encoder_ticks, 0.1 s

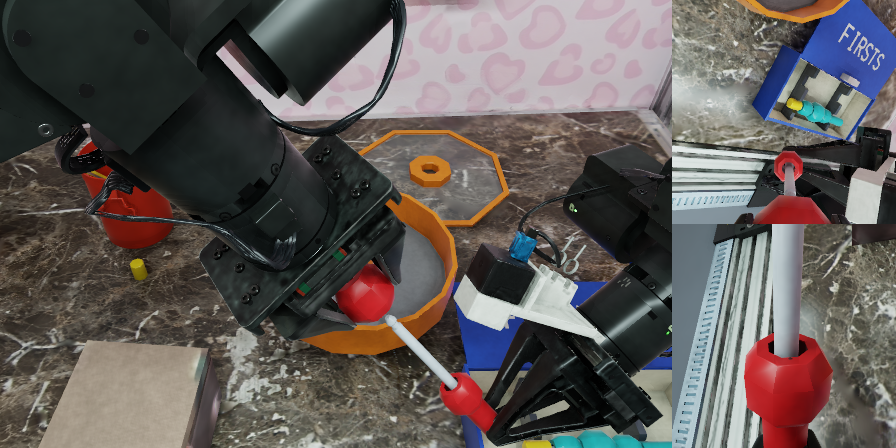R joints 19 77 51 -68 -53 -65, 139 -116 146, -31 74 -59, 91 5 -41, 15. L joints -58 87 94 -67 7 -89, 172 -11 261, 15 -48 -86, 44 -75 49, 35. Camera -56 19 543, 71 -4 -70, -6 -100 0
2269,2925,2624,1274,1442,1306,15,1387,3038,3116,1280,2129,1039,35

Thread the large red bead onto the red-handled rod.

2269,2925,2624,1274,1442,1306,0,1380,3050,3106,1294,2109,1029,23
